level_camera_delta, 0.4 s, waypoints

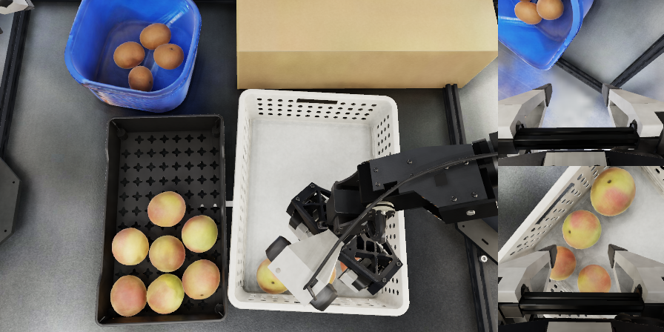R 124 603 36, -6 96 -27, -68 15 72, 60. L -330 508 368, 24 87 44, -84 41 -35, 61. Camera 691, 2 96 28, 100 -2 0

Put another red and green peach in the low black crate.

R498551485501488502501 L500500500500500500499
